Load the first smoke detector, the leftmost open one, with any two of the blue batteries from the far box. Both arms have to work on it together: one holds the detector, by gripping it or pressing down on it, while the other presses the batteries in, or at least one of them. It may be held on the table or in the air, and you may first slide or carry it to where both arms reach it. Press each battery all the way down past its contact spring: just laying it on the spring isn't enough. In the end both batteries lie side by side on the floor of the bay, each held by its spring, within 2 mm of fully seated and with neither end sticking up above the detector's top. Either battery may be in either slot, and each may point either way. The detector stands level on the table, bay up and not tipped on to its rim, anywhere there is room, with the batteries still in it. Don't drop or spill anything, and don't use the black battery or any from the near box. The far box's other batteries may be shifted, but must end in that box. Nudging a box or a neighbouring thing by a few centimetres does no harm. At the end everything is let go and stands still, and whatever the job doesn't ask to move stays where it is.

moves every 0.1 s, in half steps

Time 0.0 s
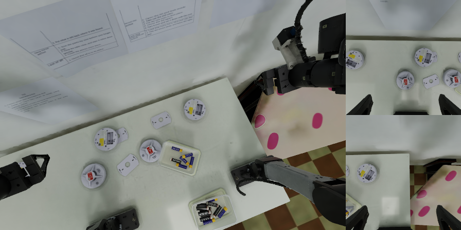C575 R574607315483588545593500536093 L406608246480587546592500539093

R486512485498496499460 L480516497498490499477
R473522469498494499460 L461532497496480499477
R460536452496490499460 L441546494494470498488
R454534445501488498466 L425552495494464498500
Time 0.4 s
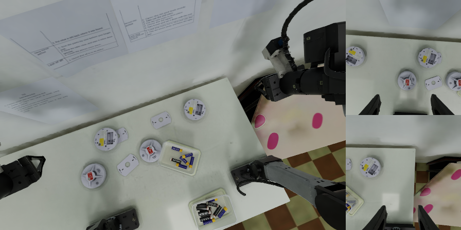C575 R569613309481590540591501541036 L402614246478588542589500546071

R458528451503492499477 L425548497494464498500
R457530453503492499493 L425548497496462499500
R457532455503494499500 L425546497496462499500
R454538452503494499500 L424548494496460499500
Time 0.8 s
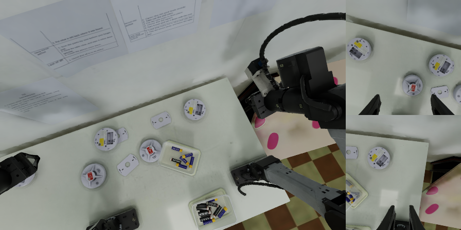C575 R560619299479591536587500550021 L391622245473590534579500561071

R470522470 L443532494498470499500
R472522471504500499500 L443534494498470499500
R466524469504500499500 L439536491498468499500
R457538453501494498500 L429548490497462497500
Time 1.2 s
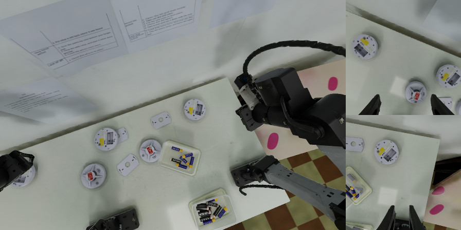C575 R553625292478591534584499555021 L383628245470591529570500572071

R471524468 L446540491495470496500
R474524472503502499500 L446538491497470497500
R466526469504500499500 L441538492496468499500
R455538452503494499500 L430546488497462497500
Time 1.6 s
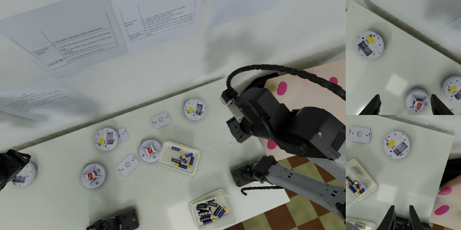C575 R547630284478593531580499560021 L375635245469592522559500581071

R471526468 L445538489496470499500
R471522473504502501500 L445536489496470499500
R466524471504502501500 L440534489496466499500
R455536454503496499500 L428544487497462497500
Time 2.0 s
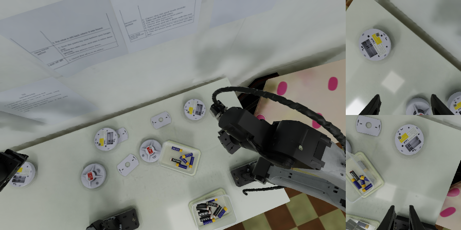C575 R541635277477593529576498565021 L367643244469594515547501588071

R468528470 L442530490497470497500
R467530473503502499500 L442526490498468499500
R461534471503500499500 L437522492500466500500
R452542455503494499500 L425532490498462499500
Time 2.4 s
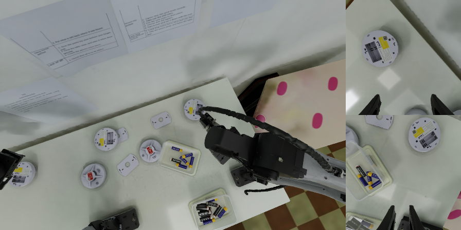C575 R534641270478594526572498569021 L359649244470595510534501594071

R466532471 L443528488498470499500
R465530473502500501500 L445530487496470499500
R460532469502500501500 L445528489498468499500
R452542455503494497500 L432534489499464497500
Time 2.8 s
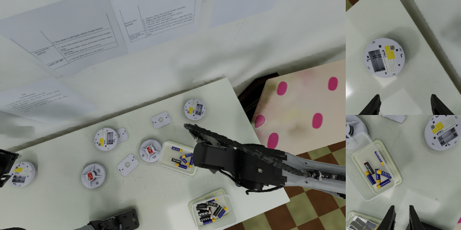C575 R528646262478594524569498573021 L351655244471596505522501598071

R465534468 L448530484497470497500
R468528476503500499500 L461522484497474497500
R471522481504500501500 L471512487496480499500
R469526479504498499500 L470506489498482499500
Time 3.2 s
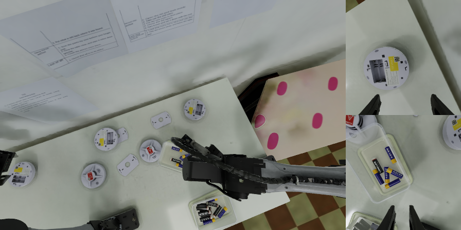C575 R522651257478595522566497575021 L345660244472596503512501599071

R472524477504496499500 L474512484496482499500
R478520484 L481514481495484496500
R484516490504500499500 L487510483495488496500
R487512493 L491504484494490498500
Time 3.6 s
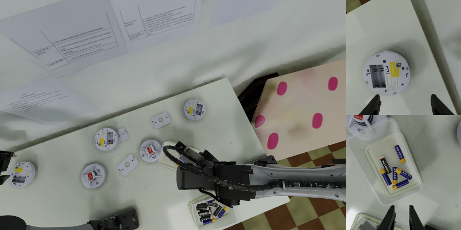C575 R518654253478595521564498577021 L343661244472596502507500600071

R489512494503500499500 L495500485494492498500
R489512494 L495500483494494498500
R490510492504498499500 L495500485494494498500
R488510492 L497502484494494498500
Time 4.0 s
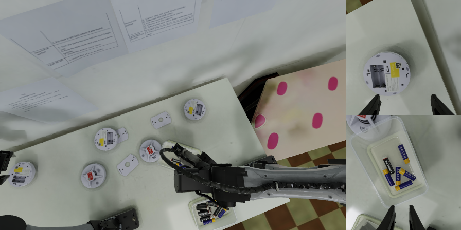C575 R517656251478595521563498578021 L343661244472596501506500600071

R493508495 L497502484494494498500
R495504502 L497502484494494498500
R498502506 L497502484494494498500
R501502504 L497502484494494498500
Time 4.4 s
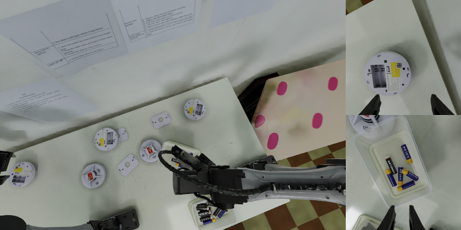C575 R516656250477595521562498578021 L343661243472596501506501600071

R501500504 L496502486495496496500
R501502504 L497502490
R501502504 L499500496
R501502504
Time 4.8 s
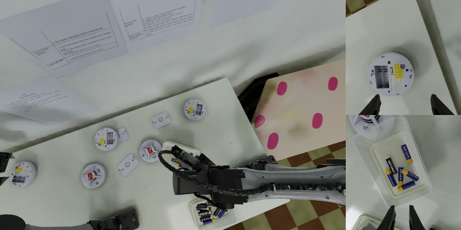C575 R516656250477595520562498578021 L342661242473596499504502600071

R501502504
R502502507
R501500504
R501500504
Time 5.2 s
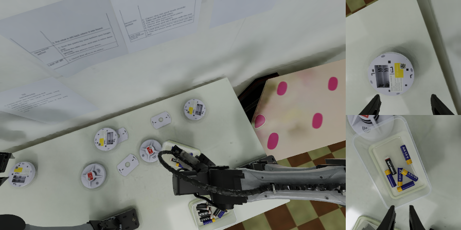C575 R516656250478595522563497578021 L342661242473596499504503600071

hold
hold
R488516509499504491500 L498524495
R474530514495506483500 L497546490
R465548520492506480500 L498566487500498500500
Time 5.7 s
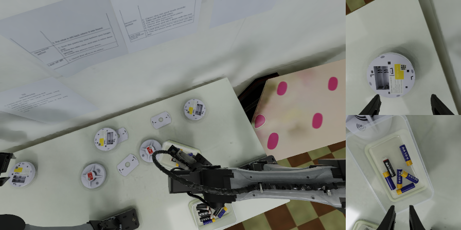C575 R514661251484596522564493577021 L342664241474596498504503600071

R465550520491506484500 L498576487
R478532509491502490500 L496554494
R484530503492500497500 L492540499
R487528502493498502500 L493532502
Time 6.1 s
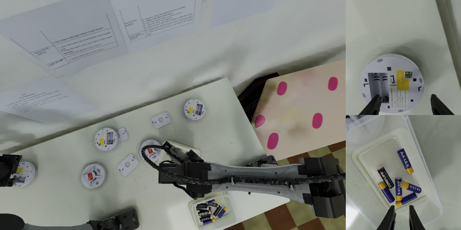C575 R510667254491597521565490575021 L342672240474597498503503600071

R490534503493498502500 L496532501
R499542504494498498500 L499534497
R502532501495498496500 L501526498
R502526501 L501518496
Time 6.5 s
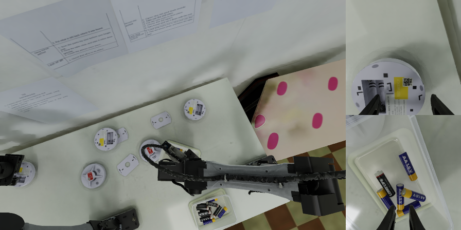C575 R509672255490597521565491575021 L341675240473596498503503600071

R502522501 L501512496
R506524502 L504512495
R508526503 L506512496
R508526503 L506512496
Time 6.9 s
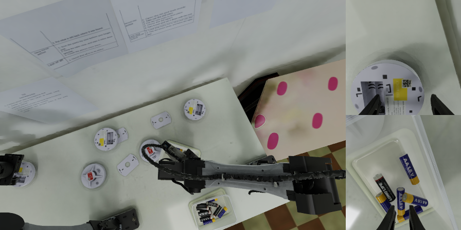C575 R509674255490597521565491575021 L341675241473596499503502600071

R506526502 L506512494
R506520500 L506512494
R506516500 L506512494
R507510498 L506512494
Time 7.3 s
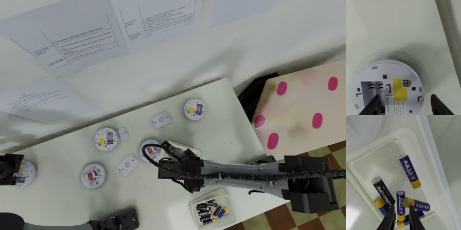C575 R509676255489597521565491575021 L341675241473596499503502600071

R509508499 L506512494
R510510497495500496500 L506510496
R510510497495500496500 L501504498
R511508498495500496500
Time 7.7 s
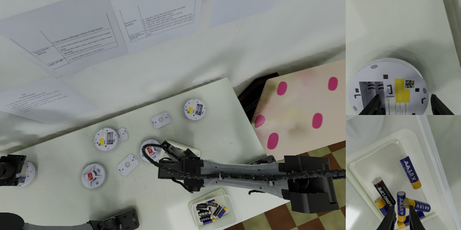C575 R509676255489597521565491575021 L342677240474596498503503600071

R511510498495500496500
R511508498495500496500
R510508497495500496500
R510508497495500496500
R509508499495500496500
R509508499495500496500
R510508497495500496500
R510508497495500496500
R510508497495500496500
R510508497495500496500
R510508497495500496500
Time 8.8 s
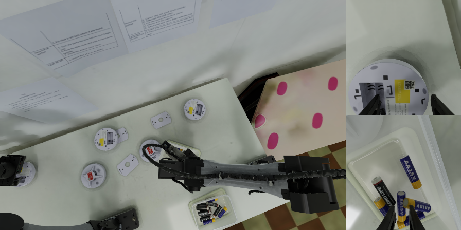C575 R509677255489597520565492575021 L342677240473596498503503600071

R509506499495500496500
R509506499
R507504498
R504502499
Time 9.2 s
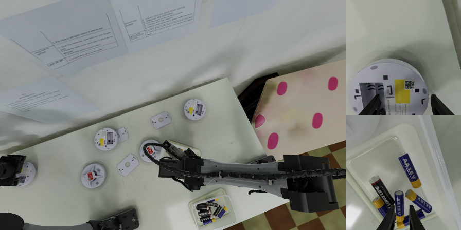C575 R509677255490598519566492575021 L342677240474596498503503600071

hold
hold
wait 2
R504504499
R506508500
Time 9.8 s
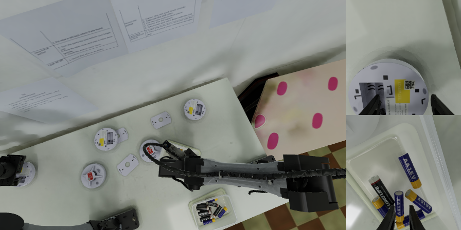C575 R510678255490598518565492575021 L342677240474596498503503600071

R507512498
R507514498
R500516500
R496516501
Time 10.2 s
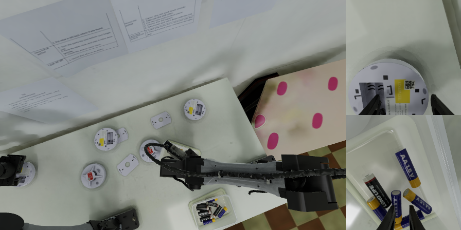C575 R511679255491598518565492575021 L342677240474596498503503600071

R496516501
R497522503
R500500500
R500500500
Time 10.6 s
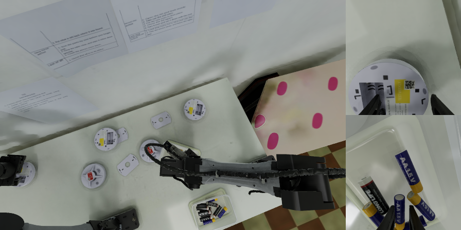C575 R511681255491598517565492575021 L342677240474596498503503600071

R496494499
R494494500
R494492500
R494492500501500503479 L500498500500500500471
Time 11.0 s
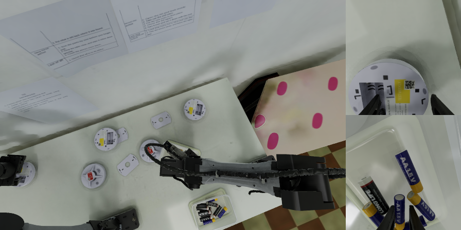C575 R511681255491598517565492575017 L342677240474596498503503600064

R494494500501500503479 L500498500500500500471
R494494500501500503486 L500498500500500500486
R494492500501500503487 L500498500500500500489
R494494498501500503487 L500498500500500500489
R494494500 L500498500500500500489
R494494500
R494494500
R496494499
R496494499
R496494499
R496494501
R496494501
R496494501
R496494499
R496494501
R496494501
R496494501
R496494501
R496494501
R496494501
R496494501
R495494502
R495494502
R496494501
R496494501
R496494501
R495494502
R495494502
R495494502
R496494501
R496476499 L500480500
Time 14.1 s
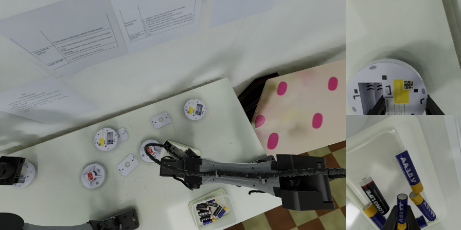C575 R511681255491598517565492575013 L342677240474596498503503600054

R495458496 L499460502
R498426493 L497426501
R498402489 L497400503
R502392488 L500386500
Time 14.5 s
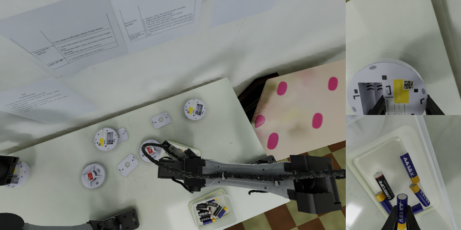C575 R509672254489598517565494576013 L341669241474597498503503600054

R509396486 L506382496
R519420490 L511400493
R522436491 L515422493
R521462495 L518454492499516497490
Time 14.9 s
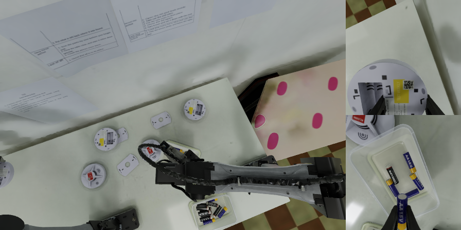C575 R509660253489598517565494576013 L340655241472596499503502600054

R515474499 L515474493499532497490
R509484499 L510482495500546500490
R504484499 L506486500500552500490
R500484500 L508488503502556501490
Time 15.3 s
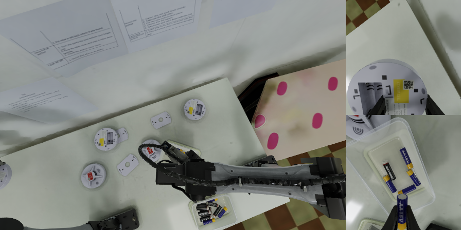C575 R511659252492598517565492576013 L341653239475597503522503597054

R498484499 L506490506502558501490
R498484499 L506490506504558501490
R498484499 L506488508503560503490
R498484499 L506488508503560503490
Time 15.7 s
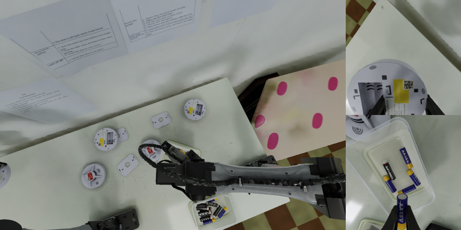C575 R511659252492598517565492575013 L340654239477597509547503588054

R498484499 L506488508505560504490
R498484499 L506488508506560502490
R497486501 L506488508506560502490
R496488501 L505488510506560502490
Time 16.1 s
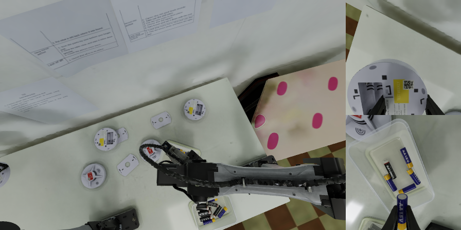C575 R511658252491598517565493575013 L340653238481597515569502572054

R497494503 L504486514506560502490
L501488515506560502490
L504496514504560499490
L504508512503560497490
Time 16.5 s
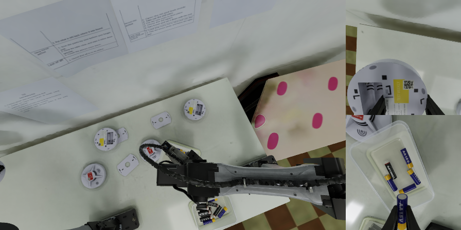C575 R511657252491598517565493575013 L340649238483596521586504551054

L507518511502560494490
L509520512502560494490
L509516512504560495490
L509512512504544495490
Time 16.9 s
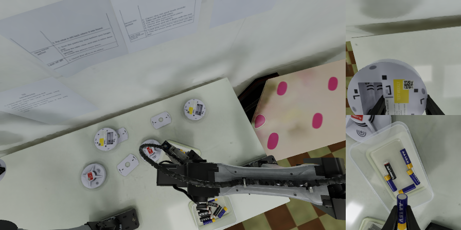C575 R511657252491598518565493575013 L339650238489597523597504526054

L507510511505528493490
L509512512505516493490
L507512511505510493490
L507514511505506493490
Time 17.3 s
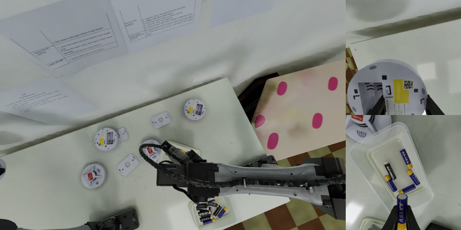C575 R510657252490598518565493575013 L339650238491597524598504518054

L504514512505504493490
L504514512506502494490
L504514512506502494490
L504514512506502494490
L502514511506502494490
L502514511506502494490
L502514511505502493490
L504514512504502495490
L504514512504502495490
L504514512504502495490
L504514512504502495490
L504514512504502495490
L504514512504502495490
L504514512504502495490
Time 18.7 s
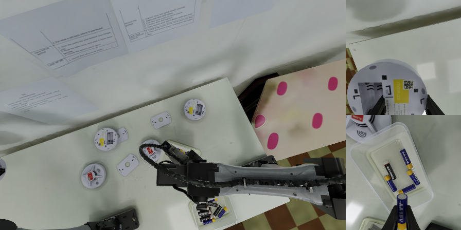C575 R510657252490598518566493575013 L339650238492597524598504517054

L504514512504502495490
L502512511504502495490
L504510508
L502504505
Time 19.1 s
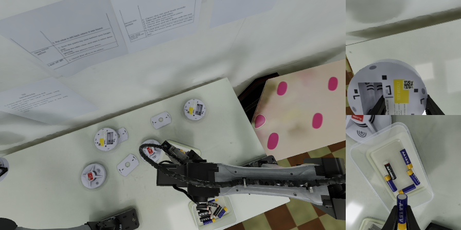C575 R510657252490598518566493575013 L340652239495597525599501517054

L501498504
L501498503
hold
R515500486500492506490 L523498500502506501490
R531500473502484513490 L547498498502510501490
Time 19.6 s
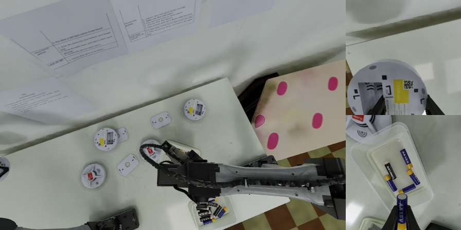C575 R511657252489598518565494576013 L341654239497597525599499516054

R545502463504478518490 L575492493501516503490
R546506461503476520490 L583468493504520508490
R535508466505476521490 L578450502507522515490
R526512473505480517490 L577454504509522516490
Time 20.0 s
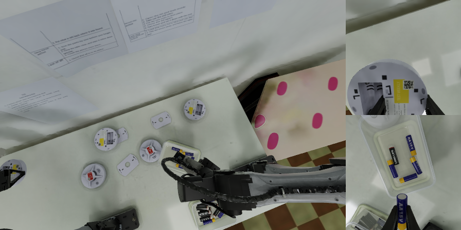C575 R520656245476596517556499583013 L355655236502597524600497507054

R519510477504482514490 L581468499507522511490
R516510480504486512490 L584476496506522508490
R511512487503490510490 L558478499506516508490
R505512493502494505490 L559478500506518508490
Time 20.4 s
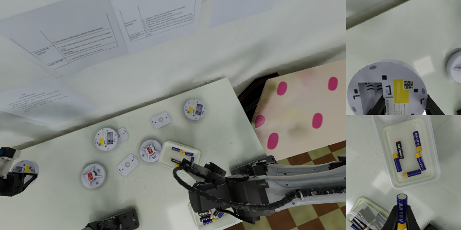C575 R523655242469594516550501587013 L367654235503597525600498498054

R498512499 L566478498506518508490
R498512499 L585482494504520506490
R500514500 L565480496504516506490
R500514500 L563480497506516508490
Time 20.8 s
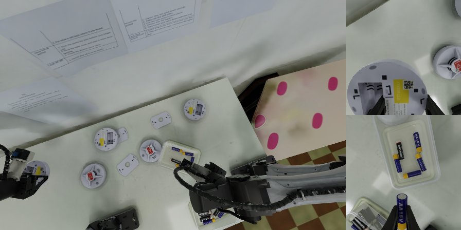C575 R523655242468593516549502587013 L378653235504597525599499489054

R500514500 L570484495504518506490
R500514500 L589488489503520503490
R500514500 L566484494502516505490
R500514500 L568484493503516503490
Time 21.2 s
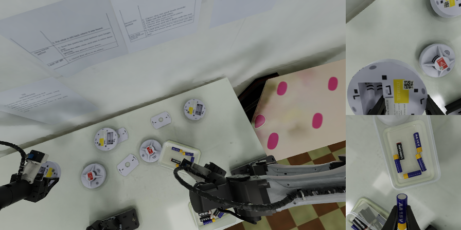C575 R522655242468593516549502587013 L389652234505596526598500480054

R500514500 L575488491503516503490
R500514500 L592492486502520501490
R501512498 L572490489502516501490
R501508498 L569490491502516501490
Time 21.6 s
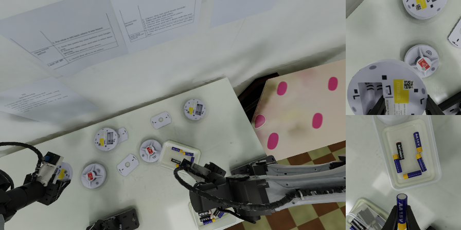C575 R522656242468593516549502587013 L400652233507596526596501470054

R500506500 L577494491500520500490
R500506500 L593496489500524500490
R500506500 L572492489500518500490
R502506501 L569494491500518500490
